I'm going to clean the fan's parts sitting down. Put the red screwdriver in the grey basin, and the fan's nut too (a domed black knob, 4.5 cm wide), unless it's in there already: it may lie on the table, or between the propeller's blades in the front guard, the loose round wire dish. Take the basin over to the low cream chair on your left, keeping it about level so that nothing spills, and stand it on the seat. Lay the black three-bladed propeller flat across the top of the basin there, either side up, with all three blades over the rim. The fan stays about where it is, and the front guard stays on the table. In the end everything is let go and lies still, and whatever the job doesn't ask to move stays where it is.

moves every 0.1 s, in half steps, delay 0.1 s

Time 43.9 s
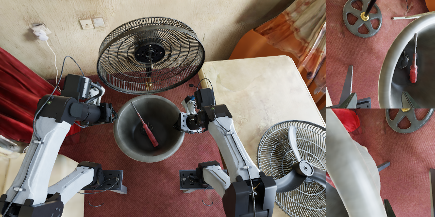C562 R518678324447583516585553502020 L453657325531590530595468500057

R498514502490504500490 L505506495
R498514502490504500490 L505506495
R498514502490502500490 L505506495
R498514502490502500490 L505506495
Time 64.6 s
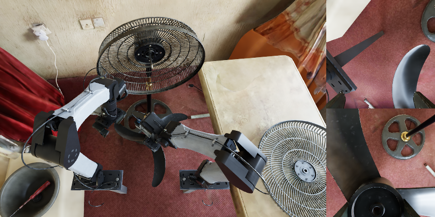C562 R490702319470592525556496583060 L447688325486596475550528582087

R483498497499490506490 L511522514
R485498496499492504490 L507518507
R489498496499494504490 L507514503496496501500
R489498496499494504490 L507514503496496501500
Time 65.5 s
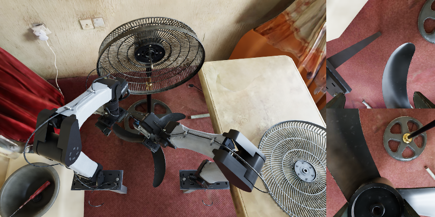C562 R489701319468592524554496584060 L448689326486596477550527582087

R493500497 L502514502494496501500
R496500499 L503514504494496499500
R498502498 L503510504
L505508503
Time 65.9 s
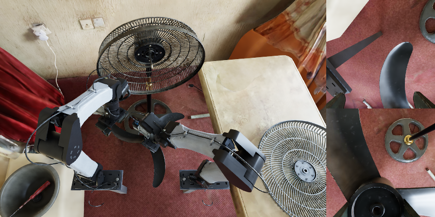C562 R489701319467591524553497585060 L449690326486596476550528582087

L503508504
L503508504
L503506504
L503506504
L503508504
L503508504
L503506504
L503508504
L503508504
L503530504
L505554503
L502576498493498497500
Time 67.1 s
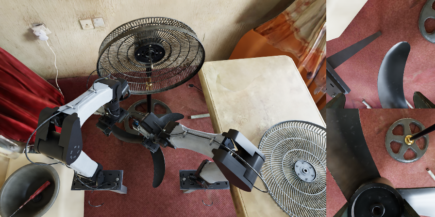C562 R488702319467591523553497585060 L449693327487597478550526583087

L501586492491498497500
L501576492491498497500
L498562490491500497500
L499550492494500499500
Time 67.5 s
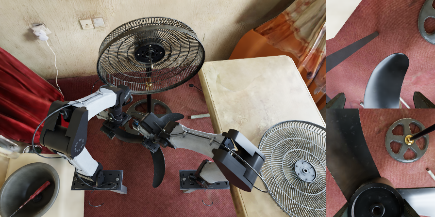C562 R488702319467591523553497585060 L450705327488597477550526583087

L499546492494500499500
L499532492494500499500
L497520492494500499500
L499512496494500499460
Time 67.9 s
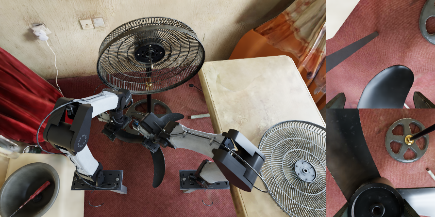C562 R488702319467591523553497585060 L449710326488596476550526583087

L499512496494500499460
L500510498496500499460
L500510498496498499460
L500510498496498499460
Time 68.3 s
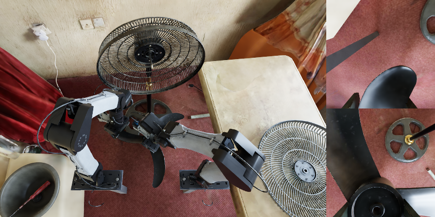C562 R488702319467591523553497585060 L449710326488596476550527582051

L500510498496498499460
L500510498496498499460
L500510498
L500508498
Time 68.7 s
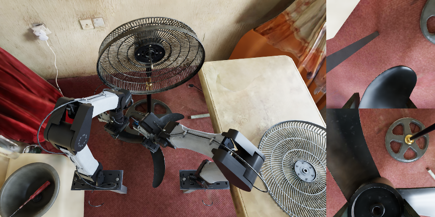C562 R488702319467592523553498585060 L449710326488596476550527582051

R500496502 L500506498
R498494502
R498494502
R499494504
R499494504
R499494504
R499494504
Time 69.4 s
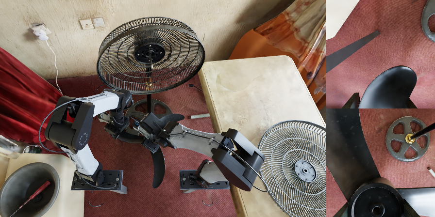C562 R489702318467592522553498585060 L450711326488596475551528581051

R499494504
R499494504
R499494504
R499494504
R499494504502500500530
R499494504502500500530
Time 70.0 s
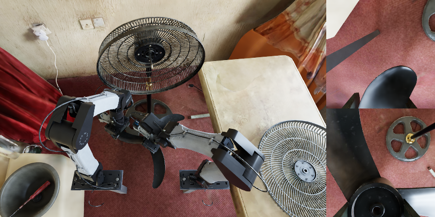C562 R489702318467592522553498585066 L450711326489596474551528582051

R497494505502500502523
R497494505 L503494504
R498494502 L505494503504506497490
R498494502 L505494503504506497490
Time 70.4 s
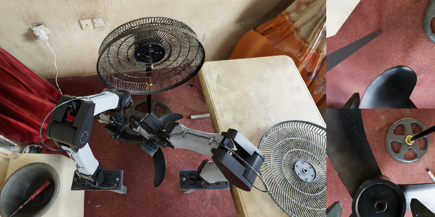C562 R488702319467592523550497586089 L449712326488596473548529583051

R494454511501508506500 L505494503502506498490
R487412518506508511500 L505494503
R501386540506518513500 L505494503
R522384557506528511500 L504494501
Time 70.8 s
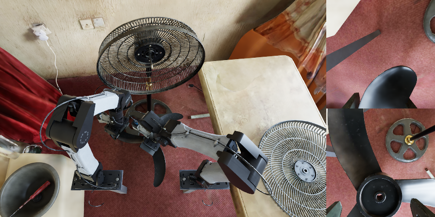C562 R488693320465591524551496586089 L449712326488596473548529583051

R566412576503544506500 L487506506
R592430588501554506500 L471520511502504498490
R610454583501560504500 L439538509502500500490
R612468572498558502500 L414550497496500501490
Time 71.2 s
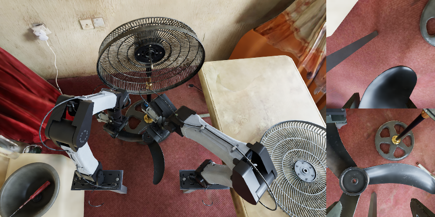C562 R502681333472590534571496570089 L445715329490597476546526585051

R602486551496550499500 L388556499494498503490
R590492539494544499500 L375558507494500501490
R567494525496534501500 L371552526496500501490
R552494517496528503500 L371544539494502501490
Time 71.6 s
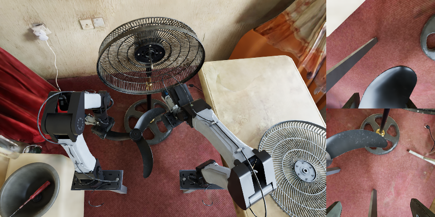C562 R518681340482591536585497552089 L425725330492596473536528589051

R530494509498520502500 L371532565500506500490
R517494503498514502500 L366522584504506501490
R508494501498510502500 L361514579504510501490
R508494501498510502500 L359512567502514502490
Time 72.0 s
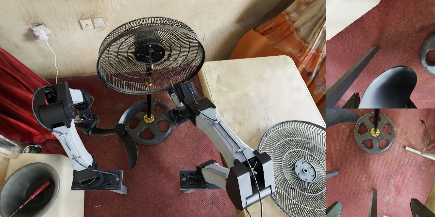C562 R521681341483591537587497548089 L403731340494596473530528591051

R508494501498510502500 L354508549500520500490
R508494501498510502500 L351504540500526500490
R508494501498510502500 L347498520500540500490
R508496501498510502500 L347494506500552502490
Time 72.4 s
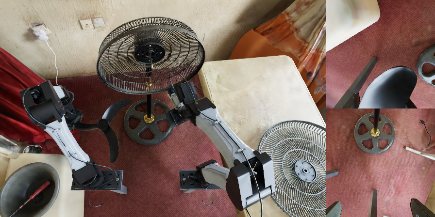C562 R521681341483591537588497548089 L378734346493596474534527590051

R507494503498508502500 L357486480498570500490
R503494504498506502500 L364484465496582501490
R501494504 L376480450494590501490
R499494504 L387474442494594501490
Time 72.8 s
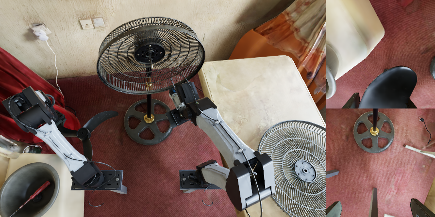C562 R522681340484592537588497547089 L355734340486597479558525577051

R501496504 L396470427494594501490
R501496504 L406464413492596499490
R501496504 L403458407494594501490
R498496502 L404458405496596503490
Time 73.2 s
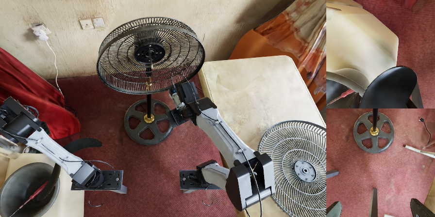C562 R522681340484592537588497546089 L338734325479597485583526550051

R498496502 L419468408498590500490
R498496502 L432478414498584500490
R498496502 L449488438498570500490
R498496502 L460498456498560502490
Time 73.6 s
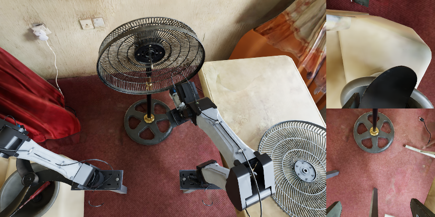C562 R522681341484592537589497546089 L325733307476597493595525520051

R498496502 L476510478500546502490
L486524492500534502490
L500524500498522498490
L509520503497516496490
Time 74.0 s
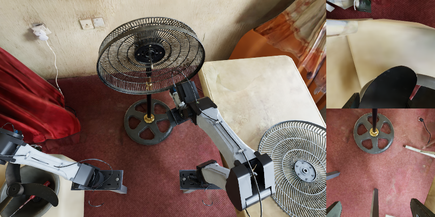C562 R522680341484591537589498545089 L321735304473596498596527505051

L509510503497510496490
L506506501498508498490
L504506501498506498490
L506506501498506498490
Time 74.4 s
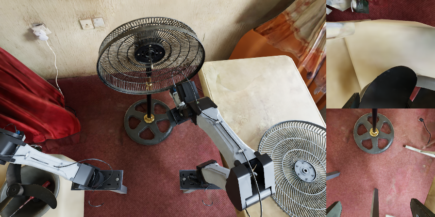C562 R522680341484591537589498545089 L321735304473596499596527503051

L506506501498506498490
L506506501498506498490
L506506501498506498490
L504504501498506498490
L504504501
L504504501
L504504501
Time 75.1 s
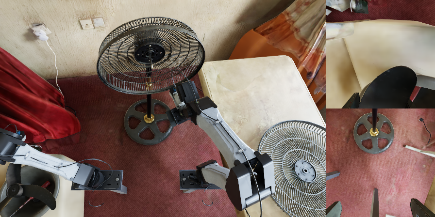C562 R522680341484591537589498545089 L321736304473596498596527501051

L504502501
L502502502
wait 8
L503520506
L506540509
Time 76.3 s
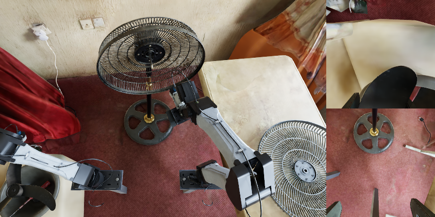C562 R522680341484591537589498545089 L321736304474596498596526501051

L508562509
L514574510
L514566510
L512554508
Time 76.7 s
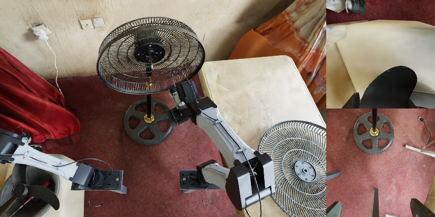C562 R522680341484591537589498545089 L322748305474597499597526500051

L505540505
L499532506
L501524506
L503522506
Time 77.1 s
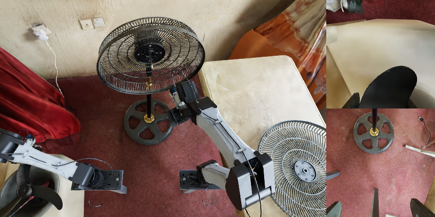C562 R522680341484591537589498545089 L322752305472596497596528499051

L505520503504498497531
L507520503506498497531
L507518505506498497524
L501508506
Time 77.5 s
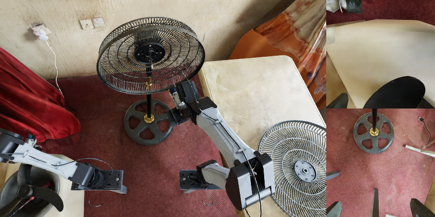C562 R522680341484591537589498545089 L323754305474596498596526499081

L499504506
L499504506
L482458511505498505500
L464410516508498511500
L474362513508498513500
L478320512509498517500
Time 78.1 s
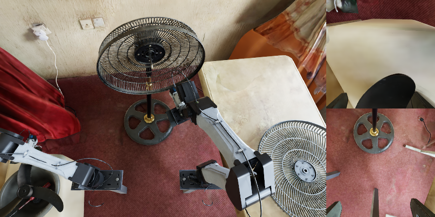C562 R522680341484591537589498545089 L324749305476597497597524498081

L505324505509498515500
L535360494506498509500
L559418488502498500500
L566456485501496494500
